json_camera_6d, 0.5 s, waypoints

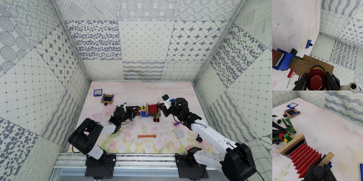R 181 112 817, -57 -19 80, 75 -52 41, 17. L 8 146 870, 74 -34 59, 0 -87 -50, 32. Camera 906, 0 -62 -78
{"right": {"position": [0.181, 0.112, 0.817], "rotation": [-0.336, -0.832, -0.441, 0.746, -0.521, 0.414], "gripper": 0.017}, "left": {"position": [0.008, 0.146, 0.870], "rotation": [-0.677, -0.368, 0.638, 0.001, -0.866, -0.499], "gripper": 0.032}}

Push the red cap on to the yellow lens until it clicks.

{"right": {"position": [0.181, 0.112, 0.816], "rotation": [-0.329, -0.831, -0.448, 0.750, -0.518, 0.412], "gripper": 0.000}, "left": {"position": [0.014, 0.144, 0.871], "rotation": [-0.678, -0.359, 0.641, -0.005, -0.871, -0.492], "gripper": 0.000}}
